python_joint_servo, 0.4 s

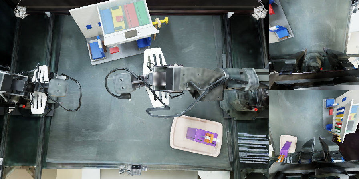R joints 3 9 -25 -14 95 -9, 24 -38 304, 24 20 -95, 95 15 27, 15. L joints -10 -42 40 3 75 -11, -16 278 205, 0 -30 -95, -100 0 0, 62. Camera -112 0 867, 17 1 -99, 1 -100 -1
right.servo_j([0.059, 0.149, -0.438, -0.250, 1.651, -0.150])
right.gripper.move(0.015)
left.servo_j([-0.168, -0.738, 0.706, 0.060, 1.311, -0.189])
left.gripper.move(0.062)

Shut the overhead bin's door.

right.servo_j([0.010, 0.296, -0.582, -0.609, 1.416, -0.459])
right.gripper.move(0.006)
left.gripper.move(0.063)
